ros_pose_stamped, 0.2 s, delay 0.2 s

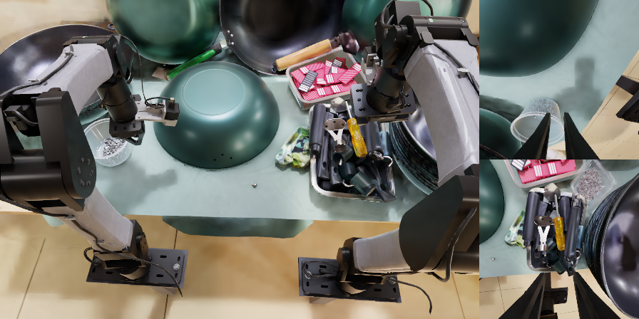R 281 -248 208, 23 -13 -96, 5 -99 15, 43. L 274 267 106, -2 0 -100, -97 -25 2, 21. Camera -123 -7 711, 50 4 -86, 6 -100 -1
right_pose: {position: {x: 0.2815, y: -0.2483, z: 0.2077}, orientation: {x: 0.990, y: 0.035, z: 0.115, w: 0.071}}
right_gripper: {position: 0.0434}
left_pose: {position: {x: 0.2740, y: 0.2674, z: 0.1062}, orientation: {x: 0.791, y: -0.611, z: -0.009, w: 0.005}}
left_gripper: {position: 0.0211}

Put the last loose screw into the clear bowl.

right_pose: {position: {x: 0.2815, y: -0.2485, z: 0.2075}, orientation: {x: 0.990, y: 0.036, z: 0.114, w: 0.072}}
right_gripper: {position: 0.0435}
left_pose: {position: {x: 0.2569, y: 0.2123, z: 0.1170}, orientation: {x: 0.756, y: -0.655, z: -0.008, w: 0.003}}
left_gripper: {position: 0.0267}
